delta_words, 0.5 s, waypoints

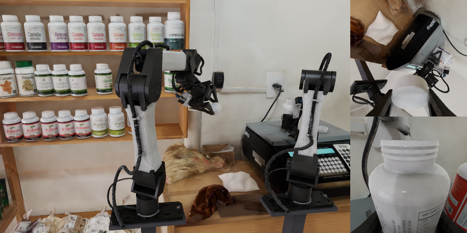R 531 355 1102, 8 2 100, 100 -1 -8, 67. L 142 252 907, 63 71 32, 36 -63 68, 48. Camera 604, 0 30 95, 100 0 0

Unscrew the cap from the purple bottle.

R up 6 near 11 tipaway 0 open 23 L right 108 up 39 away 52 tipaway 38 cw 26 tipright 12 close 43
